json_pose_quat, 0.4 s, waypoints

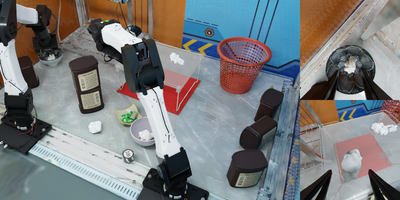R 367 37 161, 68 -24 -69, -34 -94 0, 84. L 349 478 73, 31 27 -91, 66 -75 0, 53. Camera -437 -434 807, 66 32 -68, 44 -90 0
{"right": {"position": [0.367, 0.037, 0.161], "rotation": [0.064, 0.907, -0.158, 0.385], "gripper": 0.084}, "left": {"position": [0.349, 0.478, 0.073], "rotation": [0.073, -0.914, -0.347, -0.200], "gripper": 0.053}}

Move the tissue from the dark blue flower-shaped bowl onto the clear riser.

{"right": {"position": [0.385, 0.028, 0.155], "rotation": [0.064, 0.900, -0.154, 0.402]}, "left": {"position": [0.356, 0.483, 0.050], "rotation": [0.072, -0.914, -0.341, -0.209], "gripper": 0.052}}
